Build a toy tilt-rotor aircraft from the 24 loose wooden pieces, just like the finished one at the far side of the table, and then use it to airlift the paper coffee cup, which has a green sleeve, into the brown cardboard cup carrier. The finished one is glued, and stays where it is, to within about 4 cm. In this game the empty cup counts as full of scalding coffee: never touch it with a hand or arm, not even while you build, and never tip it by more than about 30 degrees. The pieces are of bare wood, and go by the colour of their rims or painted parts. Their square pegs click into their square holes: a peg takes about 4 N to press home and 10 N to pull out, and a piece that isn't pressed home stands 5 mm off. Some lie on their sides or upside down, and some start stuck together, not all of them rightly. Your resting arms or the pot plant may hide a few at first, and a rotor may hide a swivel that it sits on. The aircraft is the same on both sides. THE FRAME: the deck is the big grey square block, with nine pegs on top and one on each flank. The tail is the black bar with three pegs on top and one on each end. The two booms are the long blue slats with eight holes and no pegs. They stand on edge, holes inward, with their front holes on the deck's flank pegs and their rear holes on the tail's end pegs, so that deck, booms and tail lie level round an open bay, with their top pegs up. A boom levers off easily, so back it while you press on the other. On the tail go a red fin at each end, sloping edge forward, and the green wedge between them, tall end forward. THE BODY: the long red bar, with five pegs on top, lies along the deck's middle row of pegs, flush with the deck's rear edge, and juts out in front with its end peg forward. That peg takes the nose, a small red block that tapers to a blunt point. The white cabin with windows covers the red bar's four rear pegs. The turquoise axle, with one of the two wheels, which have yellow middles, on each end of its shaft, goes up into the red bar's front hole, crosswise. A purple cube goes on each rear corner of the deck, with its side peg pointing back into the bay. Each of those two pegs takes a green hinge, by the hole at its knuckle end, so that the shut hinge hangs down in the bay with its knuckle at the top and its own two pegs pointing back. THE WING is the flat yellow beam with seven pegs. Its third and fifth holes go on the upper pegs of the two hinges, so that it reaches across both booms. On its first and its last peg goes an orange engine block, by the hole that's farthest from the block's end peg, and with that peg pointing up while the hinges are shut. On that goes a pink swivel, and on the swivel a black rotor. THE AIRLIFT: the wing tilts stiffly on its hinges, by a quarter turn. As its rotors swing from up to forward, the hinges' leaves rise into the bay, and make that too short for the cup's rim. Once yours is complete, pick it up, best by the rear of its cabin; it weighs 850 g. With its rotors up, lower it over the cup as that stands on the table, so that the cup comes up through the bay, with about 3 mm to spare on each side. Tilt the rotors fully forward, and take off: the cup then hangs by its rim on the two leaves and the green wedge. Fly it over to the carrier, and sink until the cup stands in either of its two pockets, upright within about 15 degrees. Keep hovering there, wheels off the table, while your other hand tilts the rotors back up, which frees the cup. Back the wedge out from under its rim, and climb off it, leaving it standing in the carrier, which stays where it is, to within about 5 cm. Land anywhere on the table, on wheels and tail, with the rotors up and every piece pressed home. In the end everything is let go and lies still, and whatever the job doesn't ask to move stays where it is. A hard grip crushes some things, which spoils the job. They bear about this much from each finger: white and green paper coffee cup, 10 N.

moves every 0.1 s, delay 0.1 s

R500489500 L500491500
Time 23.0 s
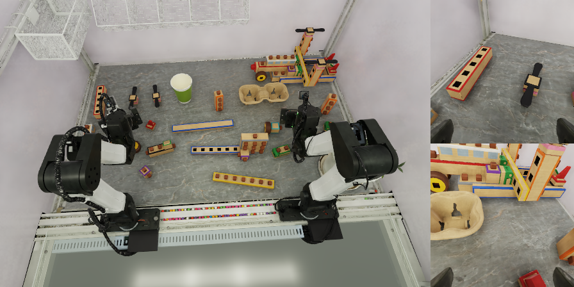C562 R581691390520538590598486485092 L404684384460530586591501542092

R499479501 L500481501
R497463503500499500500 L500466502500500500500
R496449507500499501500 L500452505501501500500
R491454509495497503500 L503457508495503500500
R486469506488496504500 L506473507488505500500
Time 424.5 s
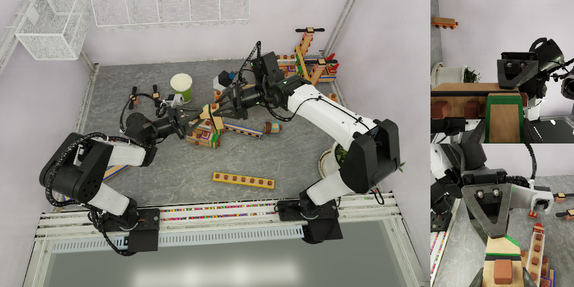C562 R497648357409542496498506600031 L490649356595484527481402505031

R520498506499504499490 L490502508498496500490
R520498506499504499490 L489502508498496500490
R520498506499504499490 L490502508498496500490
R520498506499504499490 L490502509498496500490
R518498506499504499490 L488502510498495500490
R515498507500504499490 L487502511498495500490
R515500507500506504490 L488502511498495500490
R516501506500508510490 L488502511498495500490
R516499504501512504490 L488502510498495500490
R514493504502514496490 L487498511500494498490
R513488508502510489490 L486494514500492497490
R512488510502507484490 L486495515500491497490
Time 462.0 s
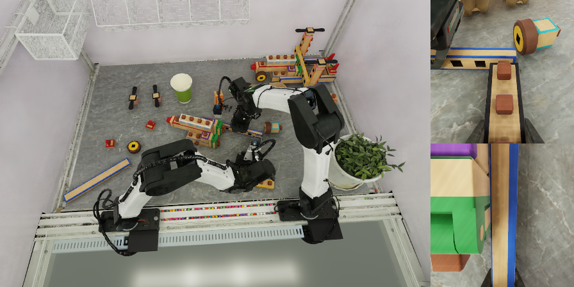C562 R518709377475597507530500595015 L534705350527549583595498470031

L500503500
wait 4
L502498499
L503497497
L502498500
L501498504
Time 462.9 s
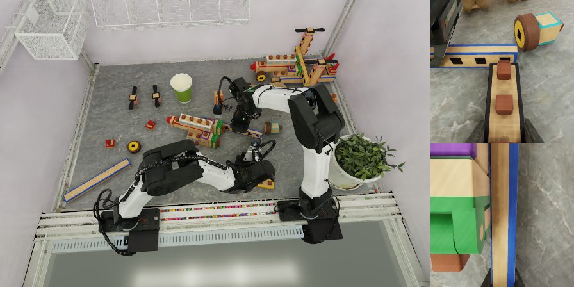C562 R518709377475597507530500595015 L534705350527549583595500470031

L502499505
L503500504
L504500504
L505498505
L505497505
L505497506
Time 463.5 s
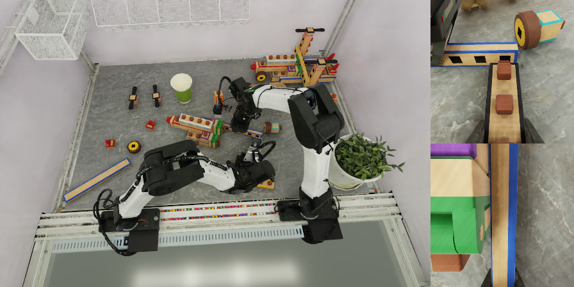C562 R518709377475597507530500595015 L534706350526549583595501469031

L505495508499499498490
L505494509500498498490
L505492510500498497490
L505492510500498497490
L504493509500498497490
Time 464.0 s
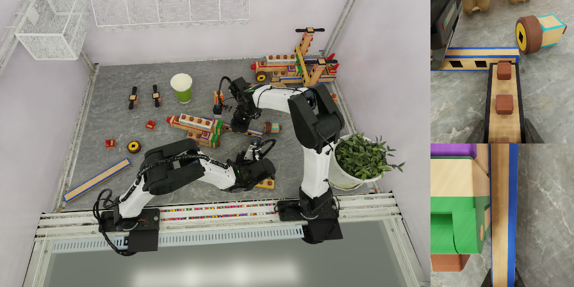C562 R518709377475597508530500595015 L534706352526549583595500470031

L504494508500498497490
L504494508500498497490
L504495508500498497490
L504495508500498497490
L504495508500499497490
L504495508500499497490
L504495508500499497490
L504495508500499497490
L504495508500499497490
L504496508500499497490
L504496508500499497490
L504495507500499497490
L504494507500499497490
L504494507500499497490
L504493507500499497490
L504493507500499497490
L504493507501499497490
L504493507501499497490
L504493507500499497490
L504493507500499497490
L504493507500499497490
L504493507500499497490
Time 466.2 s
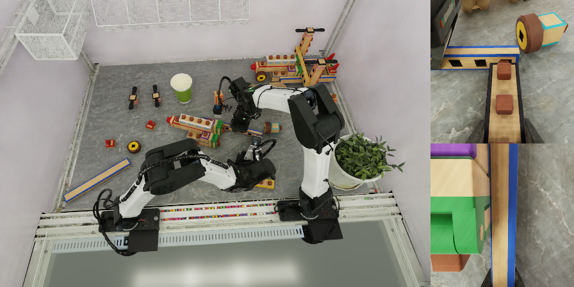C562 R518709377475597508530500595015 L534706352526549583596500470031

L504493507501499497490
L504493507501499497490
L504493507500499497490
L501495501500499498490
L499497496500500500490
L498497495
L498495491
L498492487499500499490
L498492486
L497493487
L496494491
L496495494
L496495494
L497495495
L498495494
L498495494
L498495494
L498495494
L499495494
L498495494
L498495495
L498496496
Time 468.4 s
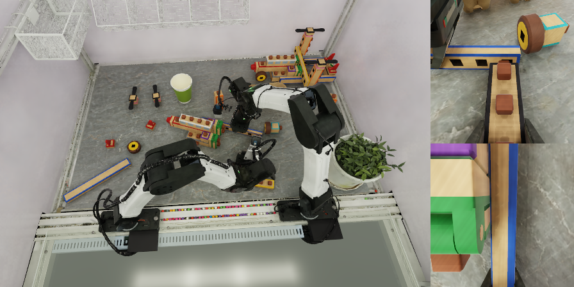C562 R518709377475597508530500595015 L534706352525549583596500471031

L499497498
L499500497
L499502498
L500501498
hold
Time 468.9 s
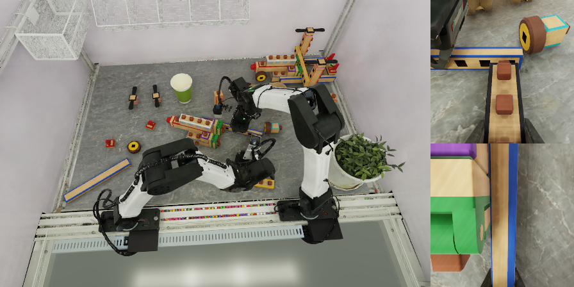C562 R518709377475597508530500595015 L533705351525549583596500471031

L502499498
L502499499
hold
hold
hold
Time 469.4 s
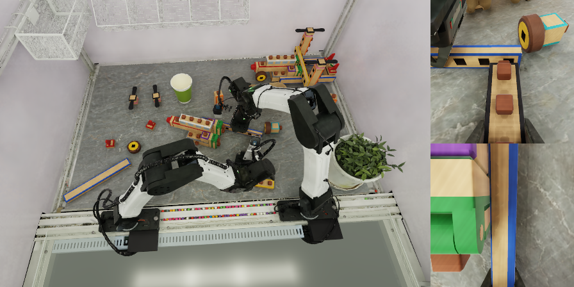C562 R518709377475597508530500595015 L533705351525550583596500471031

L502499498
L503499495499501499490
L505499492
L505498492
L504498497
L502498504
L502497506
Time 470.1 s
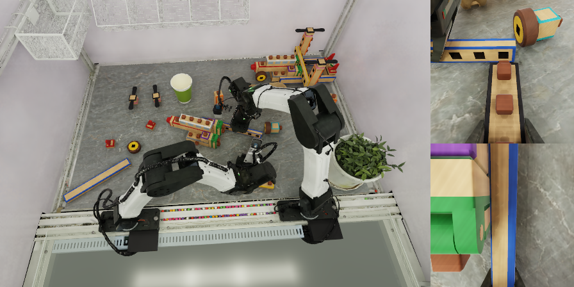C562 R518709377475597508530500595015 L534706348526550582595500470031

L502497505
L503497503
L503497503
L503497504
L503497504
L504497503
L504497503
L503497503
L502499502
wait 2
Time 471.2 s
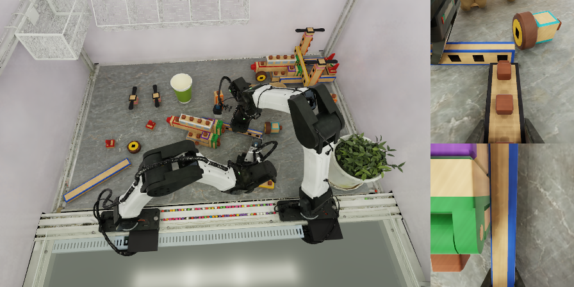C562 R518709377475597508530500595015 L535705349526550582595499470031

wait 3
L499499501
L498498502501499500490
L498498503
L499499504
L499500504
L500501504
L500502504
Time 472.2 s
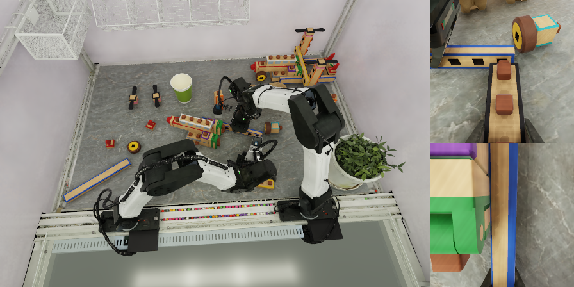C562 R518709377475597508530500595015 L535705350527550583595499470031

L500503504
L500505504
L500506503
L500507503
L499508503
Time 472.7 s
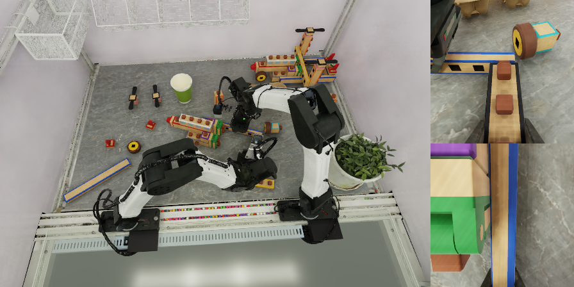C562 R518709377475597508530500595015 L535704351527549583595498470031

L500507505
L500505507501499500490
L500503509
L500502511501498499490
L500503511501498498490
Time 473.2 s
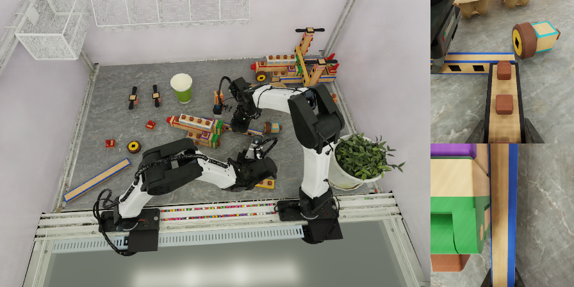C562 R518709377475597508530500595015 L535704351527549583595499470031

L500503511501498498490
L500503510501498498490
L500504510501497498490
L500504510501497498490
L500505510501497498490
L500505509501498498490
R501499498 L500506508501498498490
R501499498 L500506508501498498490
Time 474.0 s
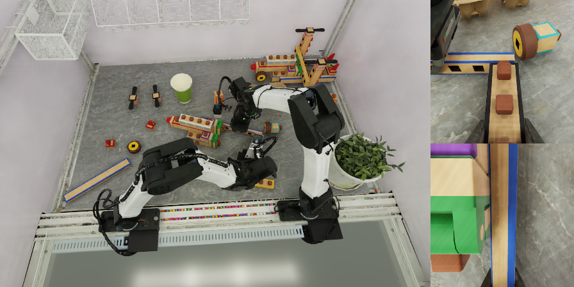C562 R518709378475596509529499596015 L535704352527549583595499470031

R501499498 L500507508501498498490
R501499497 L500507508
R501499497 L500508507
R501499497 L500506507
R501499497 L500505507
R501499497 L500505507
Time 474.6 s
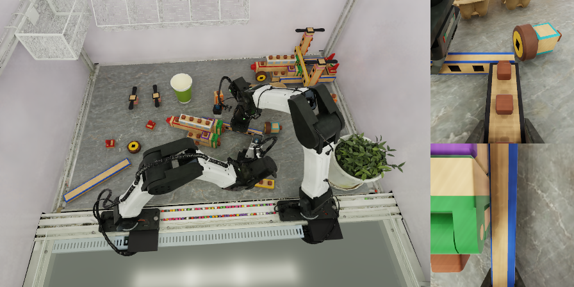C562 R518709378475596509529498596015 L535704352527548583595498470031

R501499497 L500504507
R501499497 L500504507
R501499497 L500504507
R501499497 L500504507
R501499497 L500504507
R501499497 L500504507
R501499497 L500504507
R501499497 L500504507
R501499497 L500504507
R501499497 L500504507
R501499497 L500504507
R501499497 L499504501502498500490
R501499497 L498503497503499500490
R501499497 L497503496503499500490
R501499497 L497504494503499500490
R501499497 L496506492503499500490
R501499497 L495507492503498500490
R501499497 L494508494503498501490
R501499497 L494510497503497501490
R501499497 L493511500502497501490
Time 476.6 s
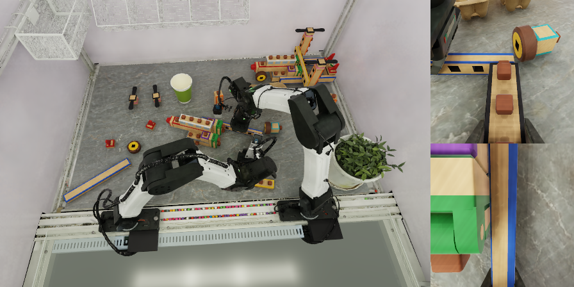C562 R518709378475596509529498596015 L536703352527547584595498470031

R501500497 L493512501502497501490
R501500497 L494512500502498502490
R501500497 L495512500
R501500497 L495512500
R501500497 L495512500
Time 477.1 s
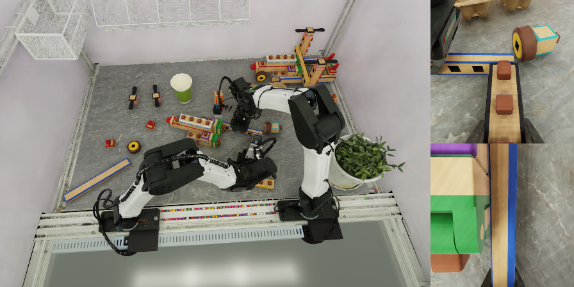C562 R518709378475596509529498596015 L536704352527547584596498471031

R500500498 L495512500
L495512500
L495512500
L495512500
L495511500
L495512500
L495512500
L495505493
L495499486502500502490
L494501484
L492502484
L492505488
R499499502501497500490 L492507491
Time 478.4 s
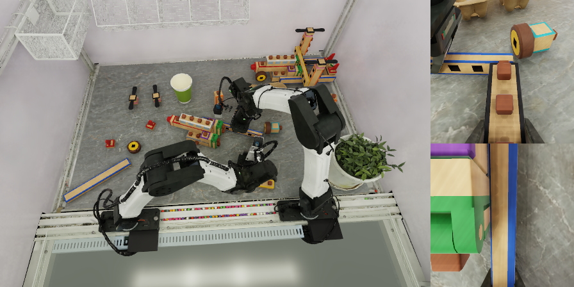C562 R518709377475596508533501595015 L536704350527546585595499470031

R500499503502497499490 L492508495
R500499503502497499490 L491510497
R500499503502497499490 L491510497
R499499503502497499490 L492511498500498502490
R499499503502497500490 L493512498500498503490
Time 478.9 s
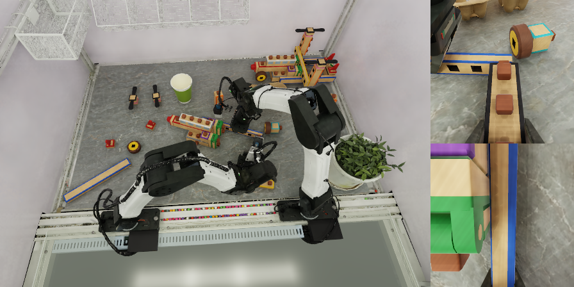C562 R518709377475596508532501595015 L536703350528545585595497470031

R499499503 L494513500500499503490
R499499502 L494513501500499504490
R499499502 L494513501500499504490
L494514500500499504490
L495514500500499504490
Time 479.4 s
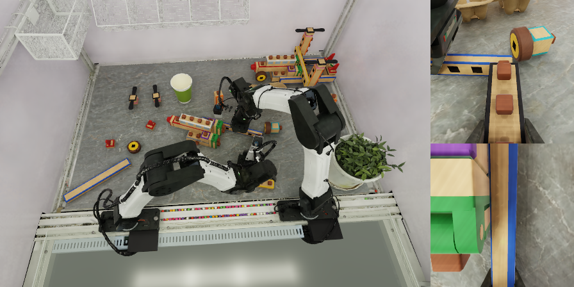C562 R518709377475596508531500595015 L536703351528545585595497470031

L495514500500499504490
L495514499500499504490
L495514499500499504490
L494514499500499504490
L494512499500499504490
